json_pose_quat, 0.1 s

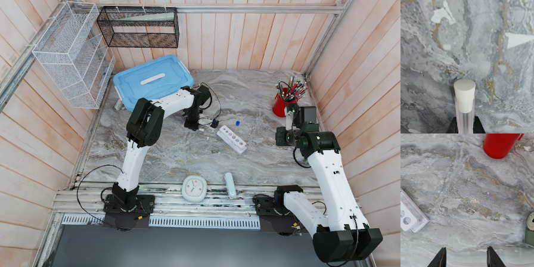R 226 -296 187, 58 0 -81, -1 -100 0, 39. L 364 53 14, 3 -2 -100, -98 22 -3, 14. Camera -193 0 880, 52 3 -86, 2 -100 -1
{"right": {"position": [0.226, -0.296, 0.187], "rotation": [0.001, 0.952, -0.003, 0.306], "gripper": 0.039}, "left": {"position": [0.364, 0.053, 0.014], "rotation": [0.004, -0.625, 0.781, -0.015], "gripper": 0.014}}

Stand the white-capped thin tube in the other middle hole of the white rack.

{"left": {"position": [0.367, 0.051, 0.023], "rotation": [0.010, -0.628, 0.778, -0.038], "gripper": 0.007}}
